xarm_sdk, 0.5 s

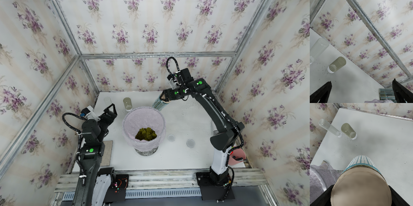R 393 -31 316, 41 53 -74, 46 -82 -33, 75. L 296 298 318, 99 -7 -10, 3 -65 76, 92. Camera -127 53 878, 64 -2 -77, -2 -100 0
right.set_servo_cartesian([393.0, -31.4, 315.7, -155.9, -35.4, 14.8])
right.set_gripper_position(685)
left.set_servo_cartesian([296.3, 297.8, 318.0, 97.7, -40.3, 80.7])
left.set_gripper_position(842)

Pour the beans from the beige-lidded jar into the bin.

right.set_servo_cartesian([391.6, -27.0, 373.7, -145.5, -41.5, 4.7])
right.set_gripper_position(534)
left.set_servo_cartesian([296.3, 297.8, 317.9, 97.8, -40.3, 80.7])
left.set_gripper_position(850)
